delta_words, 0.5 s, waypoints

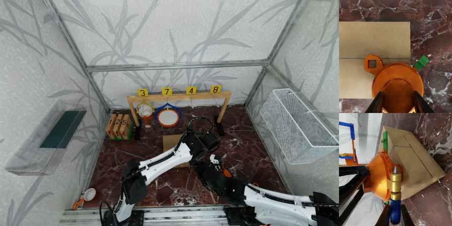R 104 733 275, -47 48 75, 37 87 -33, 12. L 86 698 335, -4 88 48, 99 0 10, 42. Camera 869, -2 76 65, 100 3 0

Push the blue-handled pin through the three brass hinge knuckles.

R right 1 down 1 open 13 L right 0 close 42
